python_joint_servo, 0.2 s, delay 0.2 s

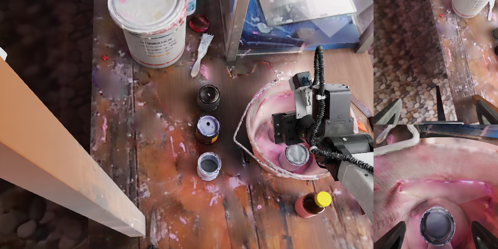R joints 15 100 68 -20 -3 -5, 436 -185 118, 56 21 -80, 35 -94 1, 83. L joints 12 78 98 -84 7 11, 278 349 316, 45 -3 -89, -1 -100 2, 94. Camera 89 6 863, 36 6 -93, 16 -99 0
right.servo_j([0.255, 1.754, 1.186, -0.358, -0.057, -0.083])
right.gripper.move(0.083)
left.servo_j([0.213, 1.360, 1.713, -1.469, 0.124, 0.191])
left.gripper.move(0.094)

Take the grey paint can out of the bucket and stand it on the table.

right.servo_j([0.258, 1.793, 1.116, -0.250, -0.056, -0.079])
right.gripper.move(0.077)
